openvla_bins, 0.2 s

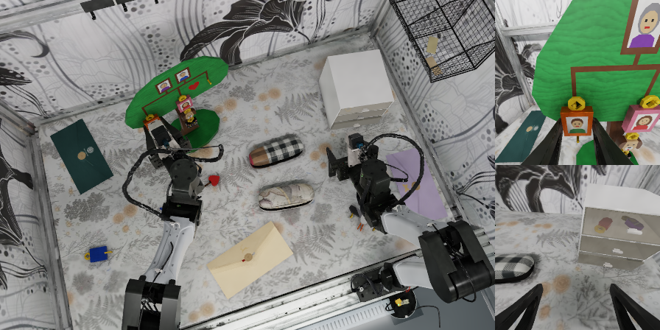R 276 -50 1091, -22 -72 66, 96 -28 2, 92. L -223 -93 927, -52 -82 25, 85 -49 17, 38. Camera 1112, 0 -28 -96

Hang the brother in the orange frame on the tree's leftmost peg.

128 128 128 128 128 128 255 128 128 129 128 128 128 0
